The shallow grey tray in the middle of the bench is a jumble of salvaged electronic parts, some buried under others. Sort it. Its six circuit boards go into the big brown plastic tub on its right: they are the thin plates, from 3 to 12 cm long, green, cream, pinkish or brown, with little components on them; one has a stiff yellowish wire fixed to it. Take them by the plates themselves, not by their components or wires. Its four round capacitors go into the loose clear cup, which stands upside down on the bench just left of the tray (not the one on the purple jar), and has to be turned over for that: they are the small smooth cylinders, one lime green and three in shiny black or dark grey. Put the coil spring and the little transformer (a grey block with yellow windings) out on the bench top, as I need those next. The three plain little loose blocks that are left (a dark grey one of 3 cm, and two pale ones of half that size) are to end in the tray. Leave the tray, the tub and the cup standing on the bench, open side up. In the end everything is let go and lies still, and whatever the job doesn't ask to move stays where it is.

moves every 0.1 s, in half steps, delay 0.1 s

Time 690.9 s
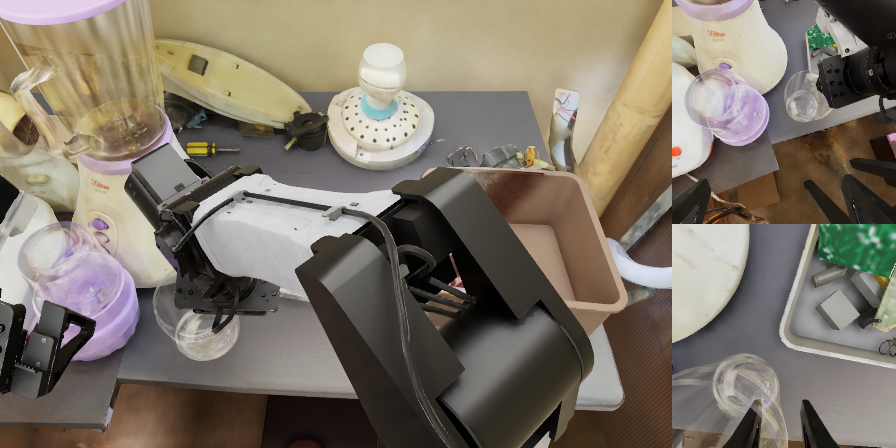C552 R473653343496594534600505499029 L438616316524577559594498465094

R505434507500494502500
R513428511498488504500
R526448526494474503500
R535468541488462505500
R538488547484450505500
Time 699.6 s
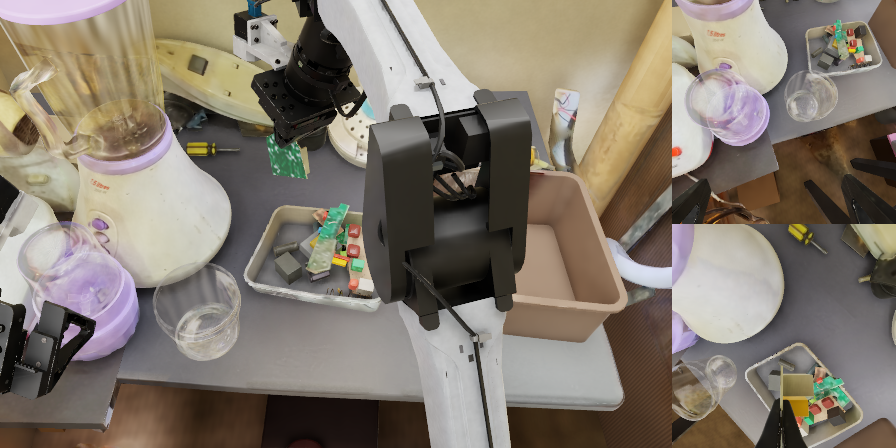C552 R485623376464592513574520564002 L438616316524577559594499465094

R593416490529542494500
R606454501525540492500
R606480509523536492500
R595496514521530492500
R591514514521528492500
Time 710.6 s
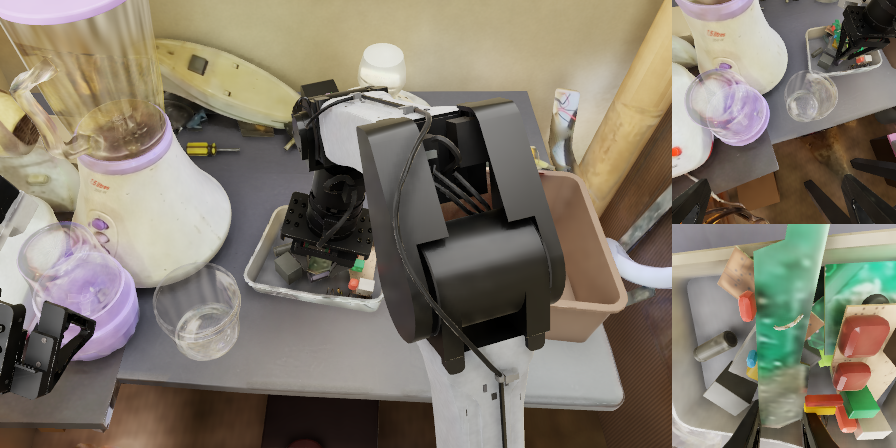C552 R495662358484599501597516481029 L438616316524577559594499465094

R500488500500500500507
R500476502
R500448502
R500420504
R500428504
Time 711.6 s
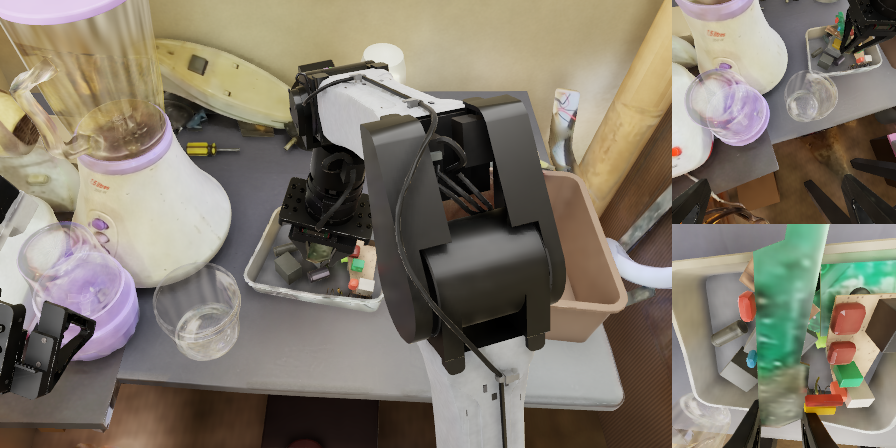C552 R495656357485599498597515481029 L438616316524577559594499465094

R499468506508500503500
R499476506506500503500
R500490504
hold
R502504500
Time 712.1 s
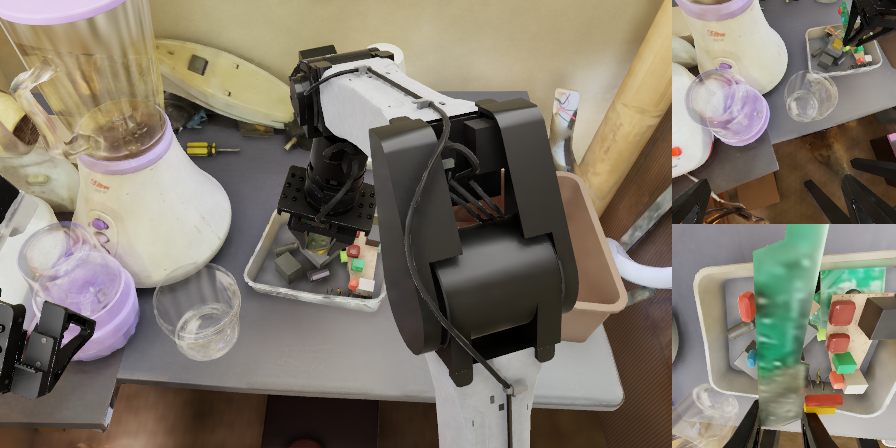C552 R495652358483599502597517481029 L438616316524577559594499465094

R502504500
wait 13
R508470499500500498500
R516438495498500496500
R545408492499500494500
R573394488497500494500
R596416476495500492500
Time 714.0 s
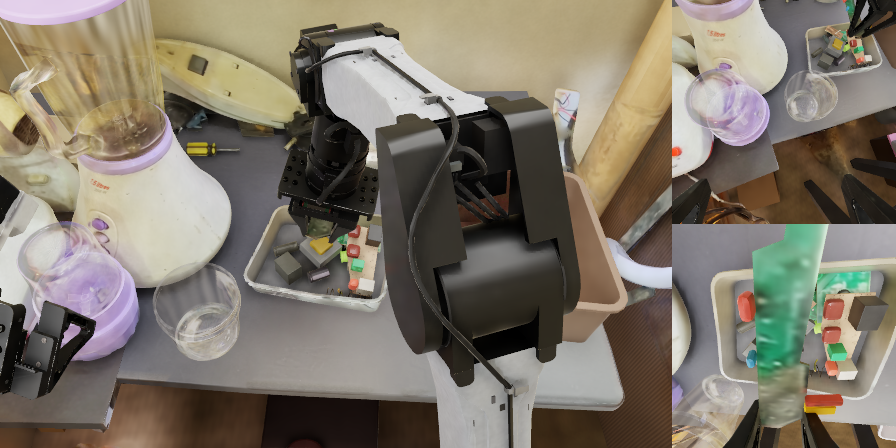C552 R496644359483599502597517481029 L438616316524577559594499465094

R603440469493498489500
R598464462493494489500
R593482466493492489500
R595492470495492490500
R597502470495492488500
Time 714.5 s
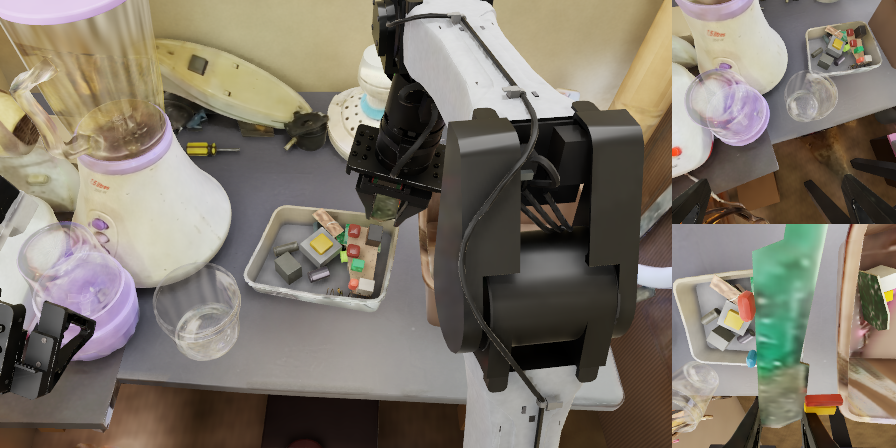C552 R515636357486599499597514478029 L438616316524577559594499465094

R569502474495492490500
R564510476497492490500
R568518476497492490500
R580526475497492490500
R566516484499494492500
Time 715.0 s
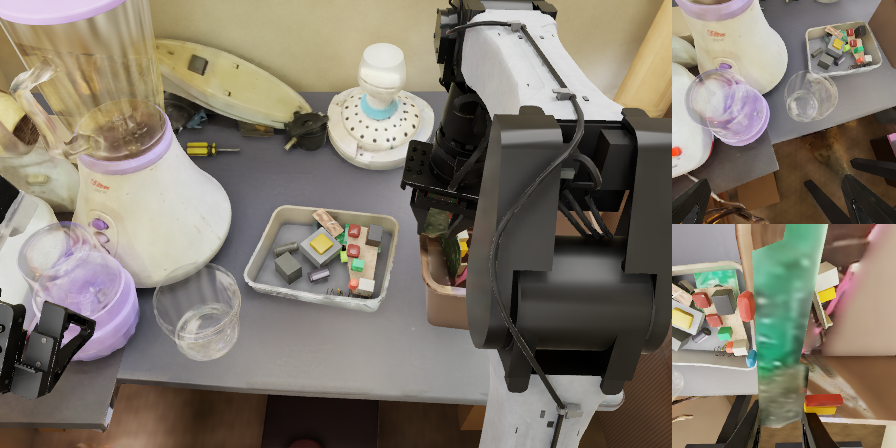C552 R529639353489599495597509478029 L438616316524577559594499465094

R561526489501494490500
R557540489501492490500
R562558485499492490500
R549542492501494492500
R550548498501496490500
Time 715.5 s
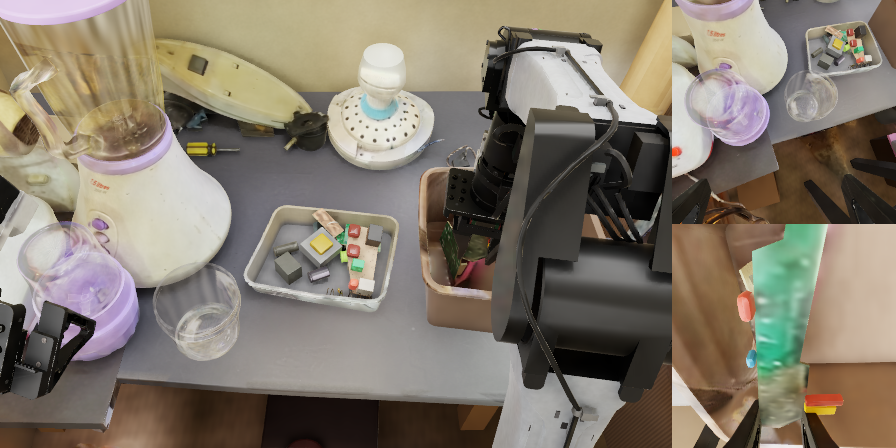C552 R541646350492599493598506479029 L438616316524577559594499465094

R542558500499494490500
R541570494495494492500
R535566491493496493500
R531560493495498493500
R522550496497498494500
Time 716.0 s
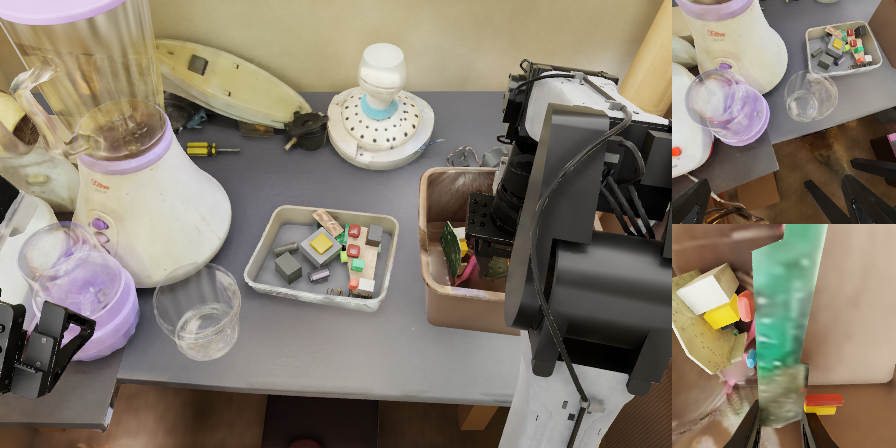C552 R548655350495600493598504479029 L438616316524577559594499465094

R514546495497496494500
R513544493496496496500
R513540491496498496500
R511530491496498496500
R511528491494498495500
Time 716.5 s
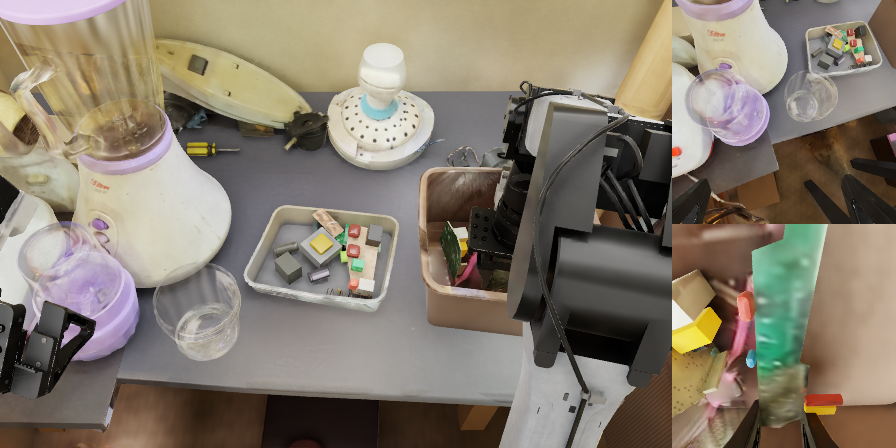C552 R550661350496600494598503480029 L438616316524577559594499465094

R509530491494498495500
R509534489494498497500
R507532487492498497500
R507528487492498497500
R505522486494498497500
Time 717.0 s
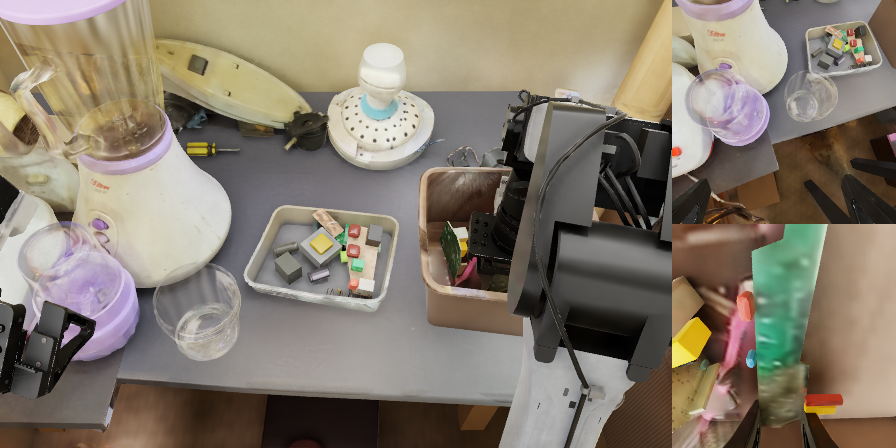C552 R550664351497600495598502480029 L438616316524577559594499465094

R505520486494498497500
R505518484494498497500
R505516486494500497514
R505516486492500497514
R505514484492500497509
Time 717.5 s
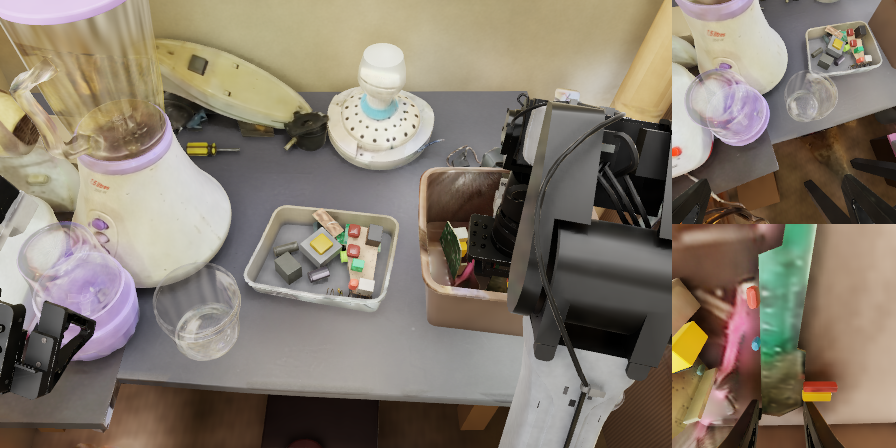C552 R550665351497600495598502481037 L438616316524577559594499465094

R505514486494500497500
R503510488
R503504494
hold
hold
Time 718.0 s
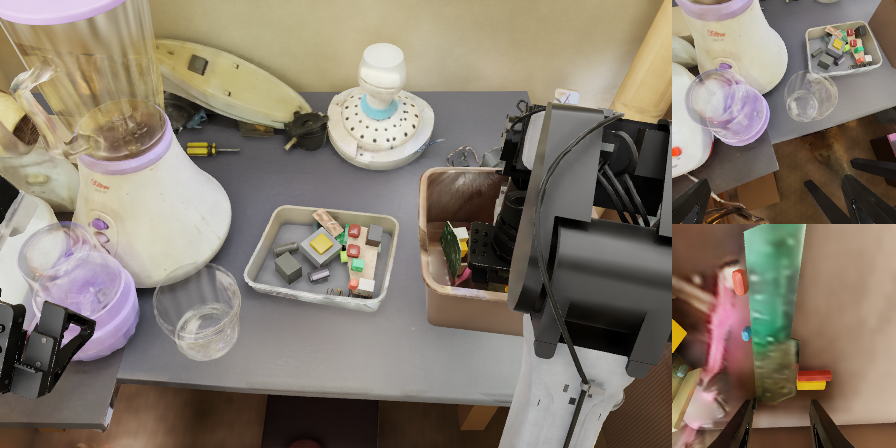C552 R551666349498600492598500480042 L438616316524577559594499465094

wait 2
R500480500
R500460500
R496424502500502502500
R495390506502506502500
R481364510508514503500
R463348505510522505500
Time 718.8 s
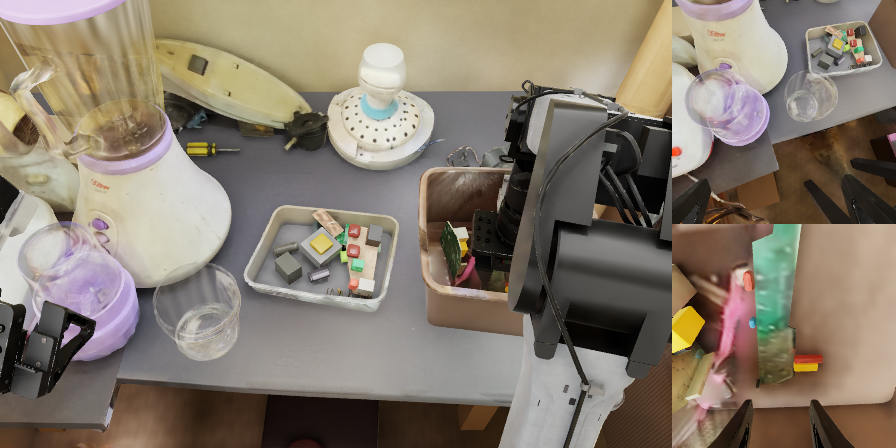C552 R551660350498600491598500480042 L438616316524577559594499465094

R431358504509530509500
R401374509509534511500
R387408508507534513500
R389432508505536514500
R403444508507536513500
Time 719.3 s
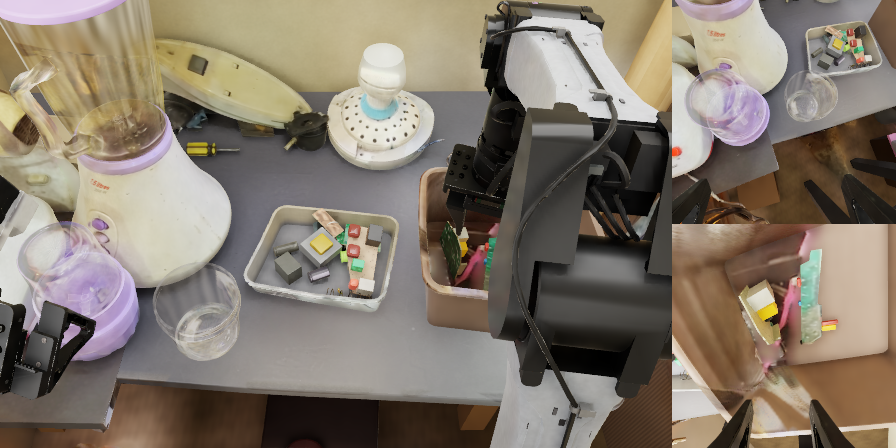C552 R539640354496600497594503467042 L438616316524577559594499465094

R408452514509538511500
R406460520511536511500
R406466524513534511500
R407480530515534511495
R411494534515534511495
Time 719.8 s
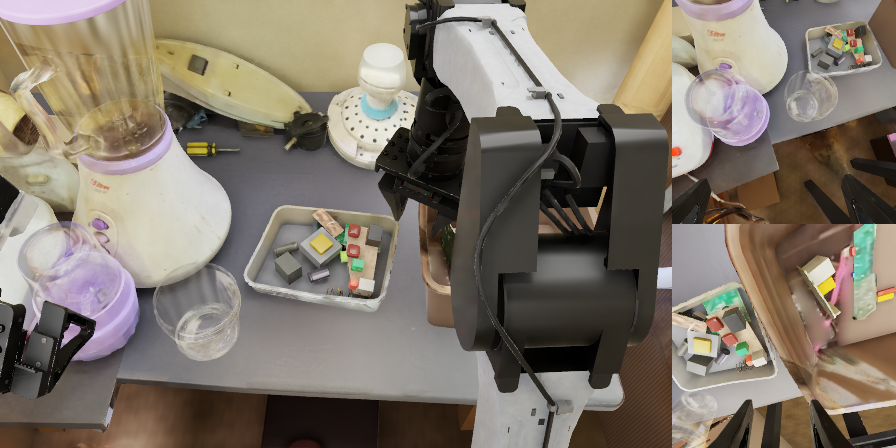C552 R521637356492600499587506451041 L438616316524577559594499465094

R414504537515532511500
R417522535513532511500
R421538533511532511500
R427546530507530511500
R445532527507524509500
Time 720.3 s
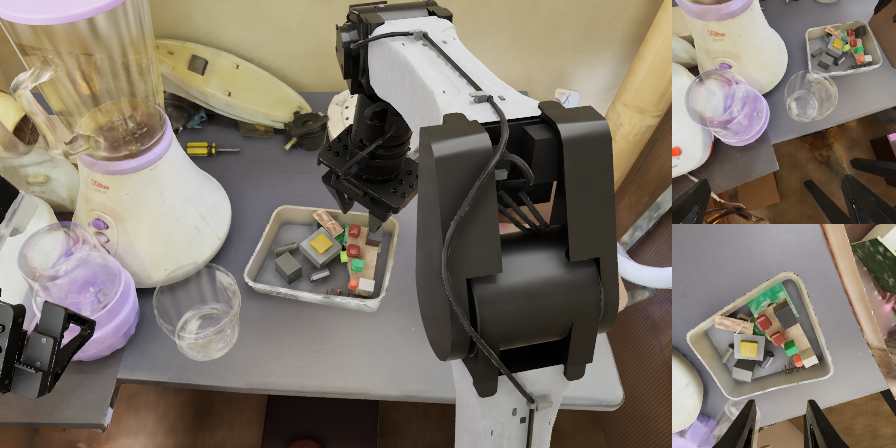C552 R506641361489599506578512439038 L438616316524577559594499465094

R458526526509520509500
R468524521507516507500
R472528518505512507500
R473528516506508505500
R477524512504506504500
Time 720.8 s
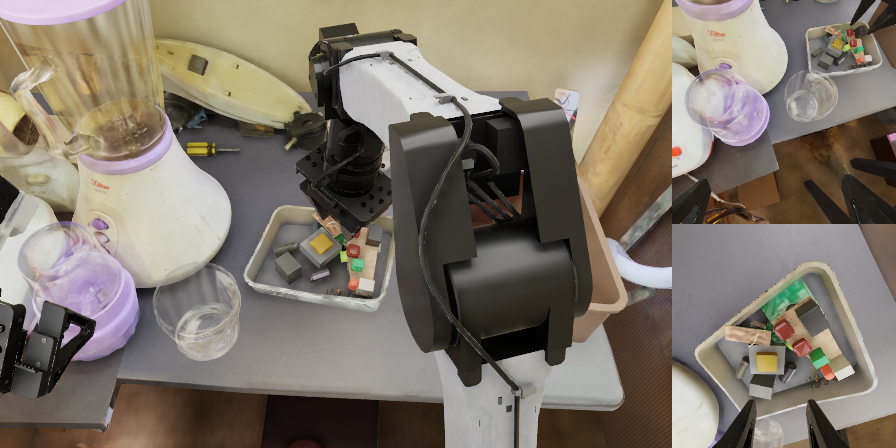C552 R501648364488599510572515432038 L438616316524577559594499465094

R479516512504506504500
R479512512506504505500
R479514508504504504500
R479514506
R481514506
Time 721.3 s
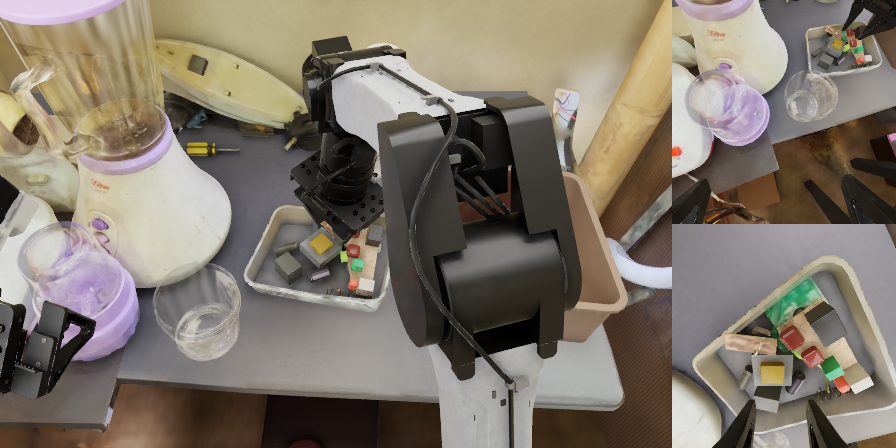C552 R499652365487599511570517431038 L438616316524577559594499465094

R484508505
R486504503
R488500503
R488500501
R488500501
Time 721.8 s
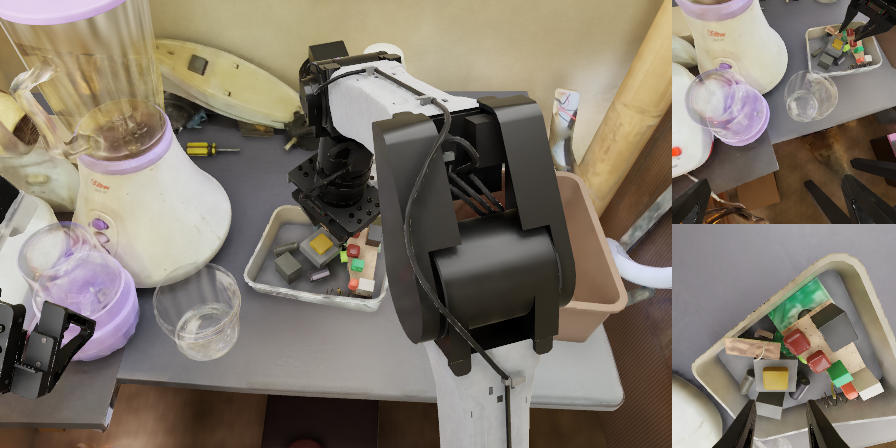C552 R498654366487599511570517430038 L438616316524577559594499465094

R488500499
R490500499
R492500499
R496498500
hold
hold
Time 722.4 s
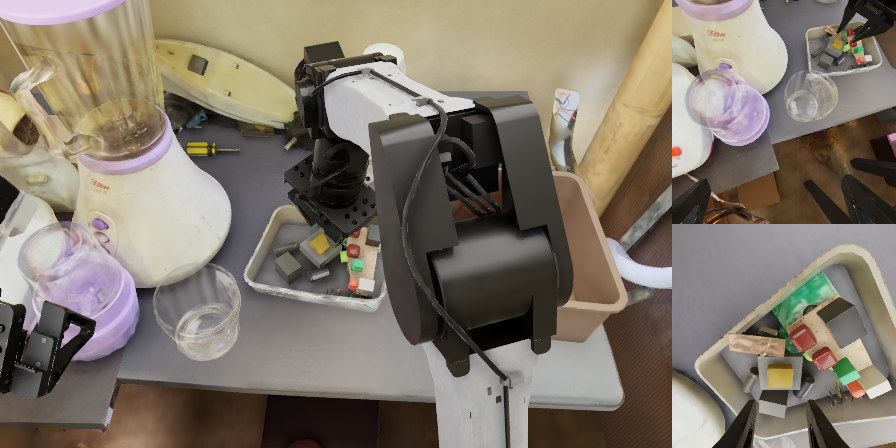C552 R497654366486598512569518430038 L438616316524577559594499465094

hold
R498510504500500498500
R495522506498500496500
R495534508
R497542508
R501534510
R501526508
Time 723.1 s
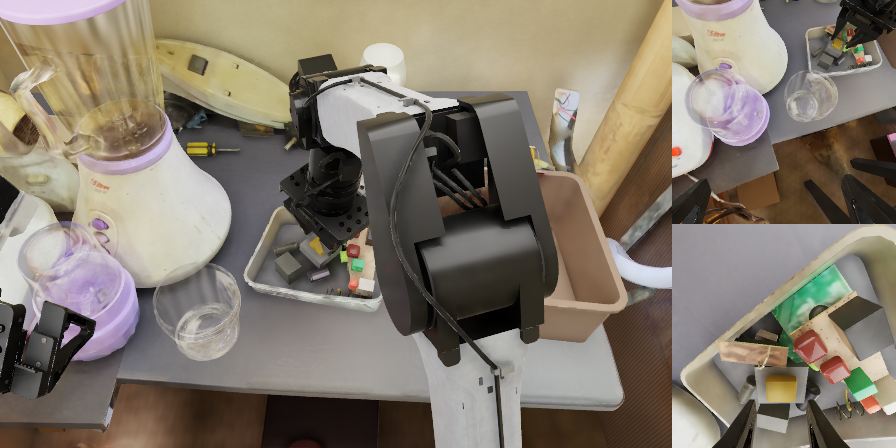C552 R495659366487599510570516430037 L438616316524577559594499465094

R501514510
R503508508
R503506506
R506506505
R506506503500502498495
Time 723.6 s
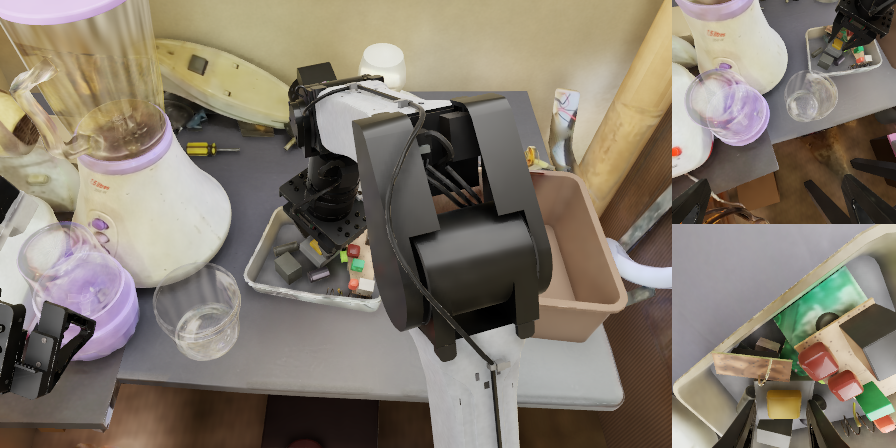C552 R495661367486598511569517430037 L438616316524577559594499465094

R506506501500502498495
R506506501500502496492
R506506501500500496492
R508506499500500496492
R508506499498500496492
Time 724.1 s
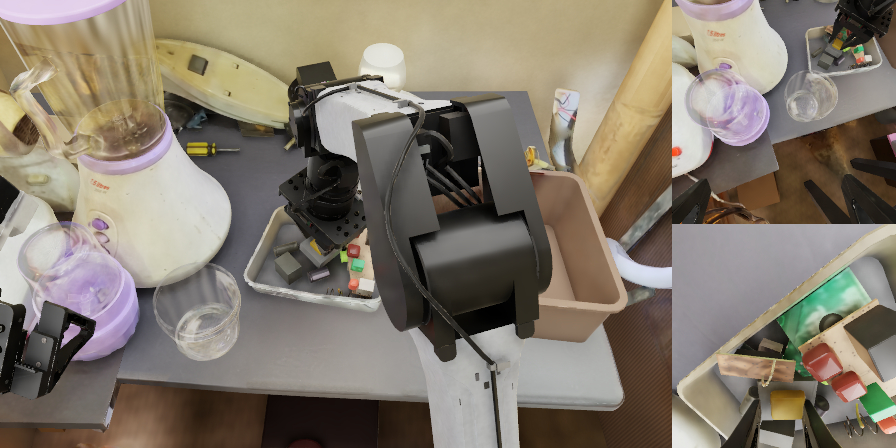C552 R494661367486598512569518430031 L438616316524577559594499465094

R508506499498500496495
R506506499498500496506
R504494498
R502484500
R494454501
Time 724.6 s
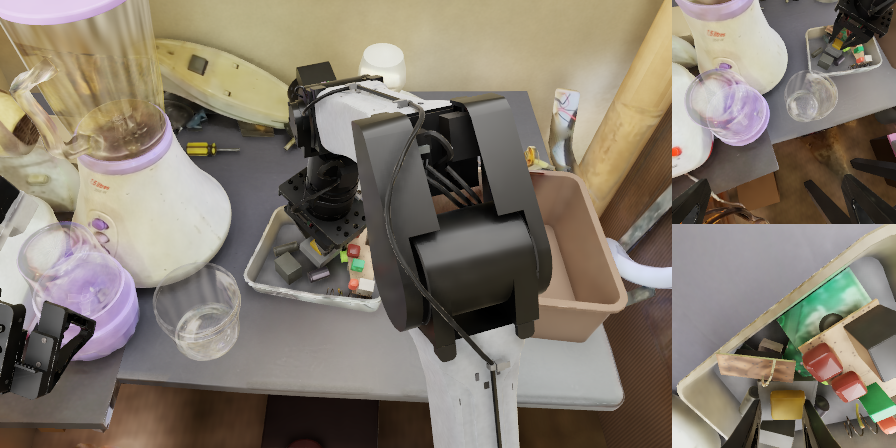C552 R494661367486598512569518430030 L438616316524577559594499465094

R486424505
R484426505
R484440505
R490462497
R494466499
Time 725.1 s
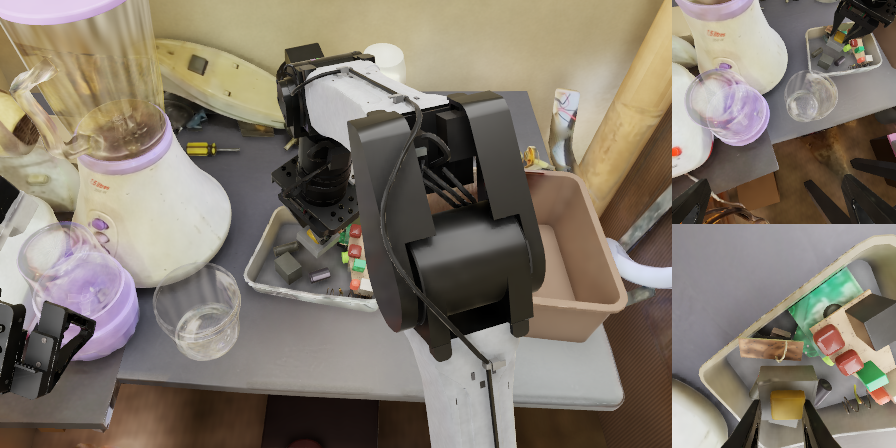C552 R494656368490599510570514430030 L438616316524577559594499465094

R492464505505500507500
R489464509507500507500
R489466509507500507500
R489468509507500507500
R491472507505500507500
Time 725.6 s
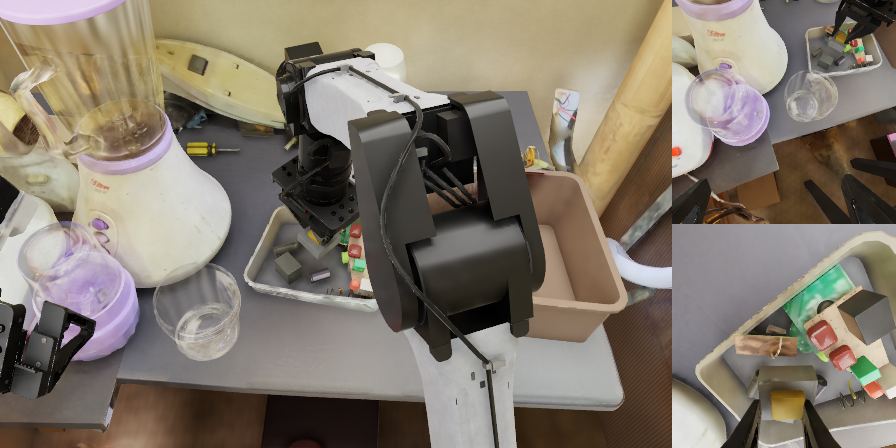C552 R494655367490599509570514430030 L438616316524577559594499465094

R492478503504500504500
R494486501
R498496500
hold
hold
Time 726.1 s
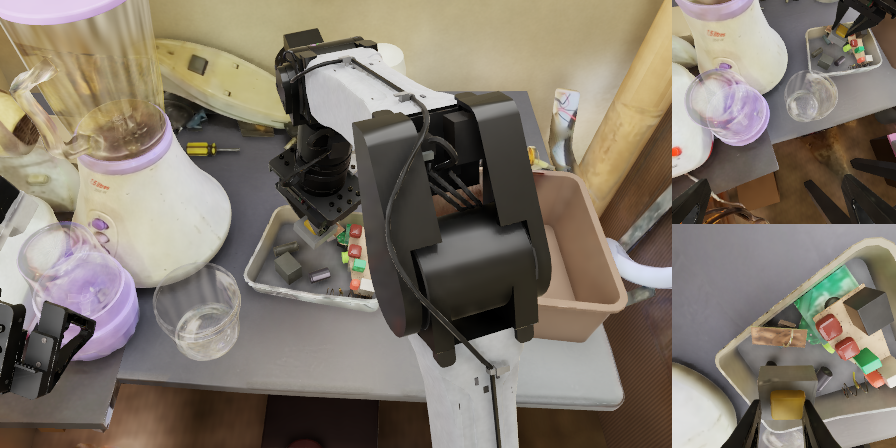C552 R493652368488599511569517430030 L438616316524577559594499465094

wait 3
R501472490500498498500
R500442478498496498500
R501418448497490494500
R501404422497484492500
R505436400493482487500
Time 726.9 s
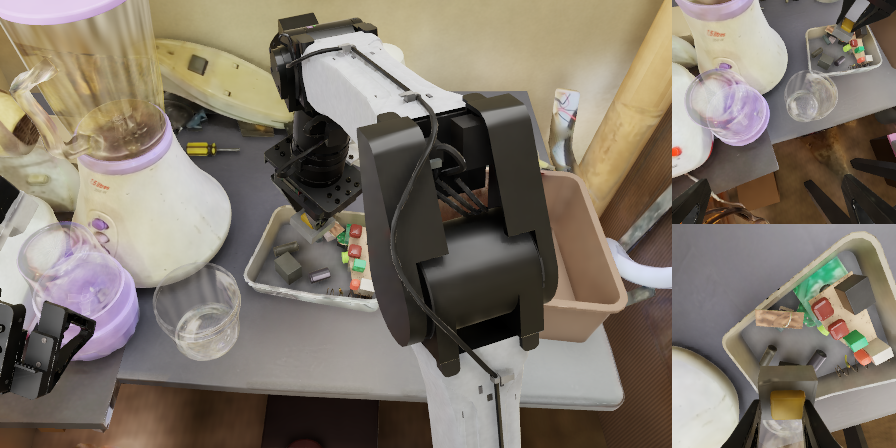C552 R492644365487599511571517431030 L438616316524577559594499465094

R511476393489480483500
R519516399486482481500
R520550409484484480500
R519562421488484481500
R515554443493488485500
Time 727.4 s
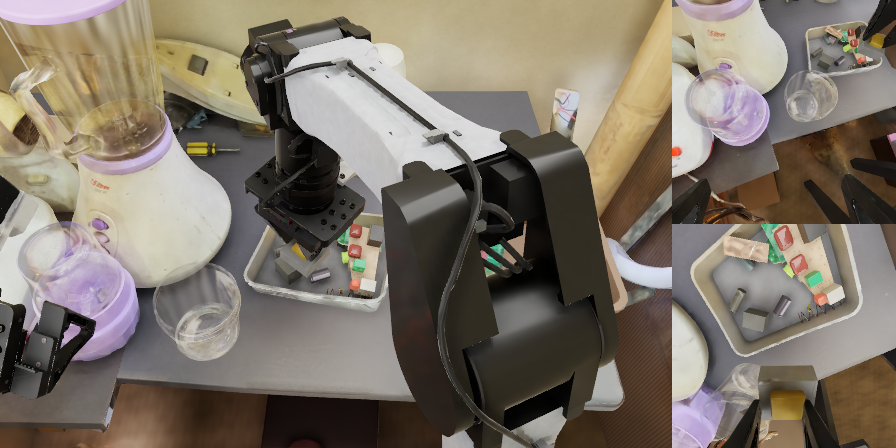C552 R491638346492600505579509439030 L438616316524577559594499465094

R511560463497488488500
R510568481501488490500
R512578483501486488500
R509560487501490490500
R506554497503490490500
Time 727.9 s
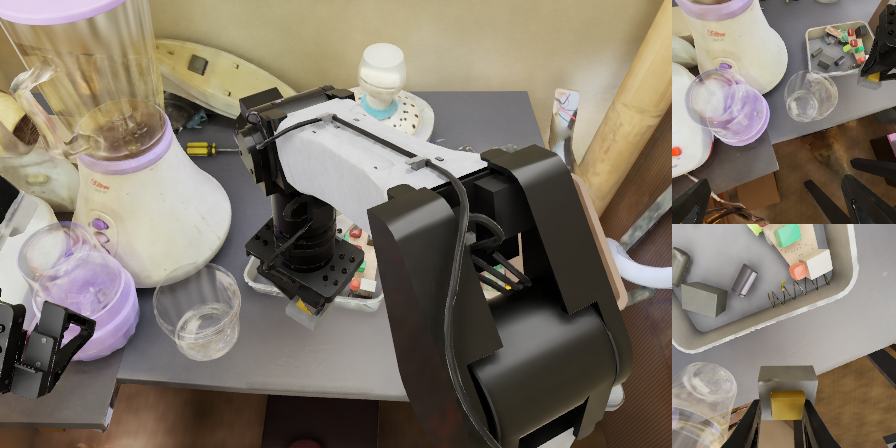C552 R492649337497600500583503444031 L438616316524577559594499465094

R508550503503492492500
R512556499499492490500
R512556495497492490500
R513554493495492490500
R513548491495494490500
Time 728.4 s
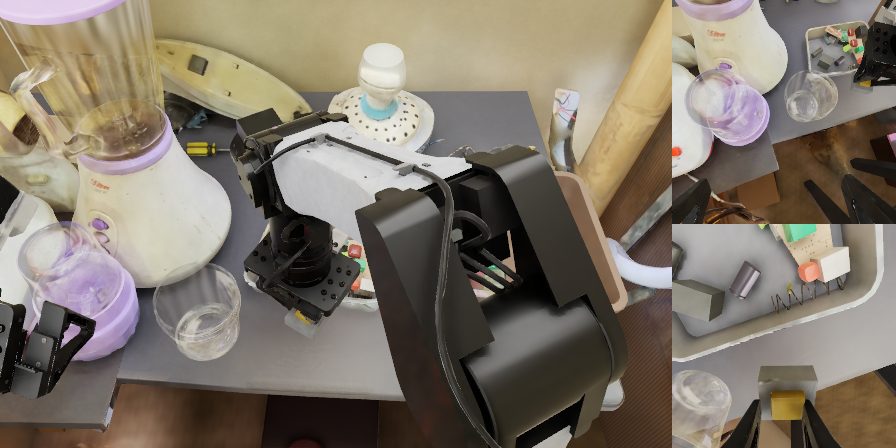C552 R491654337497600502585504447031 L438616316524577559594499465094

R515546491495496490500
R515546491495496490500
R515550491495496490500
R515550491493496489500
R515546489493498489500
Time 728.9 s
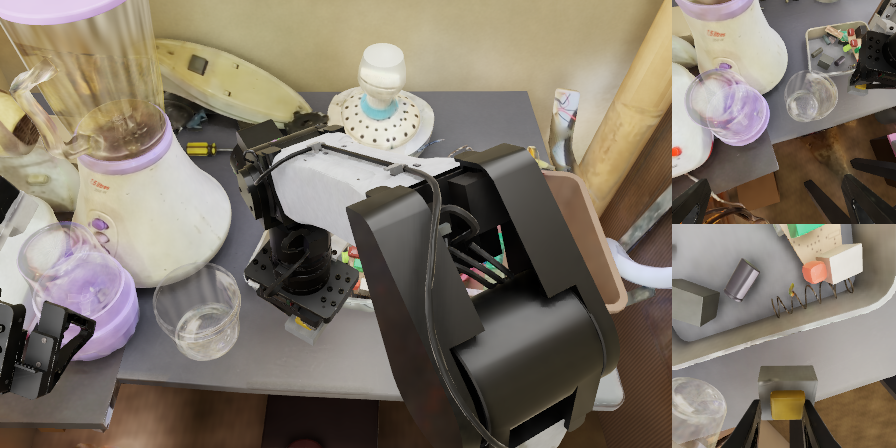C552 R491657337497600503586504448031 L438616316524577559594499465094

R515540489495498490500
R515536489495498492500
R515534489495498492500
R515532489495498492518
R517530487493498489518
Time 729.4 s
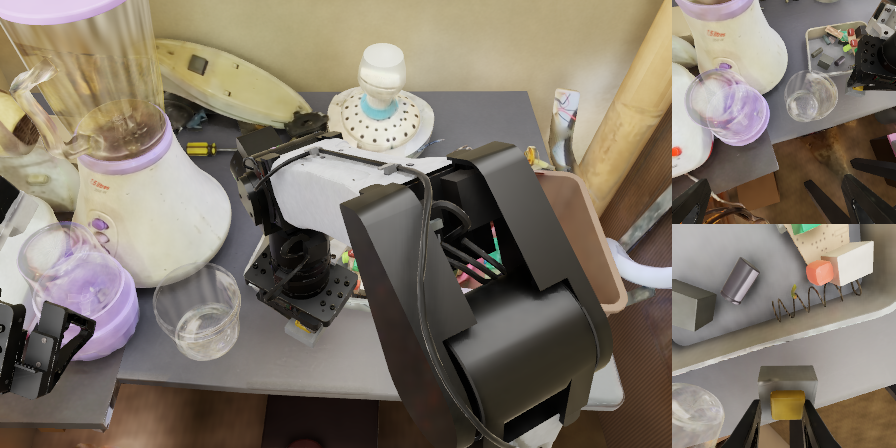C552 R491659337497600503586504449033 L438616316524577559594499465094

R517530487493498489511
R515526489493498491500
R511518491495498493500
R506508497
hold
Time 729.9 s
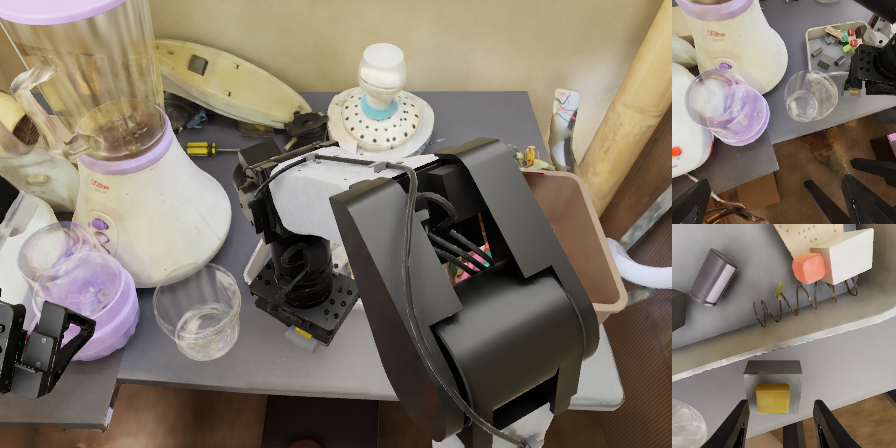C552 R493662336501600500586499449047 L438616316524577559594499465094

hold
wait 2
R500480500
R500458500
R501446510500490500500
R500436526502480500500
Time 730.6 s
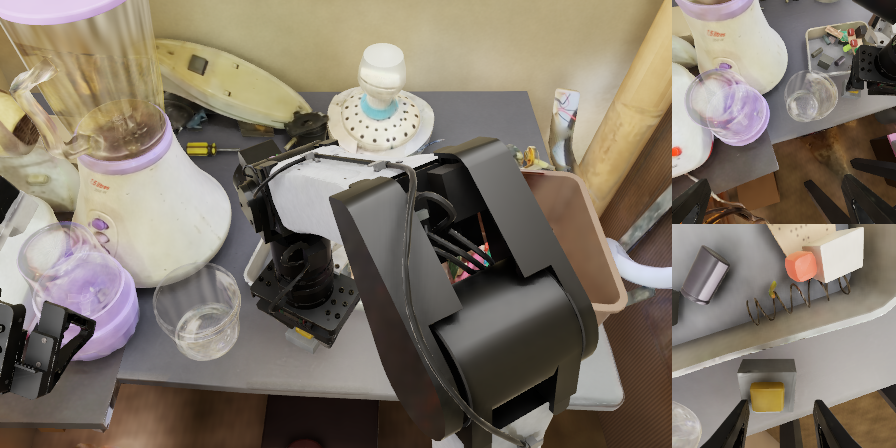C552 R493661335502600499587497450047 L438616316524577559594499465094

R503444538504466500500
R506456543502458498500
R512472543498452496500
R514484543497448494500
R512486545499444494500
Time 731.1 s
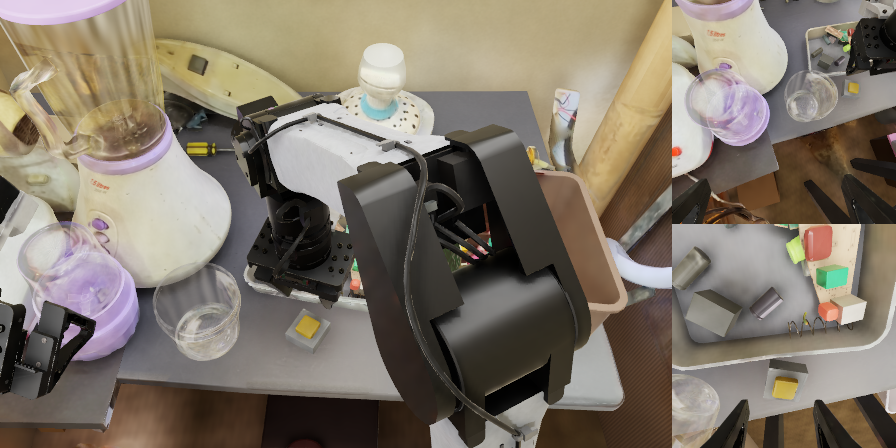C552 R493654343502600501595498470047 L438616316524577559594499465094

R510484545498442496500
R508484549500442496495
R508484551500442496495
R510486549500444496492
R510488549498444496494
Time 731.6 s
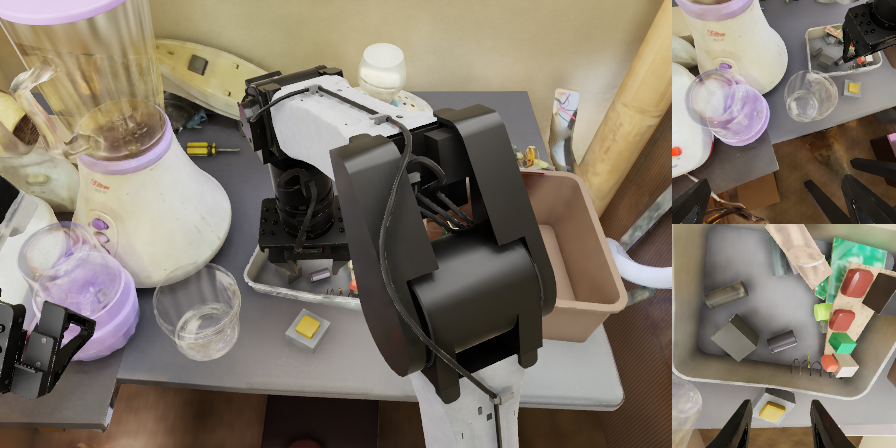C552 R495653352505600501600495503042 L438616316524577559594499465094

R510488549498444496493
R508490549498442496500
R508492547498442496494
R508492547498442498495
R508494547498444498500
